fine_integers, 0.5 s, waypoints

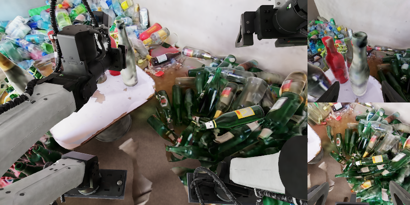R 276 -239 590, 49 1 -87, 3 -100 0, 94. L 353 143 512, 95 -16 -28, -17 -99 0, 66. Camera -83 -1 832, 58 3 -81, 4 -100 -1
27610,-23883,58998,-30336,-481,-7953,9400,35273,14321,51176,24288,-1991,18138,6551

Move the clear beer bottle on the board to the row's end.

27607,-23871,59009,-30332,-485,-7956,9400,35870,14603,53305,23923,-1707,19006,6520
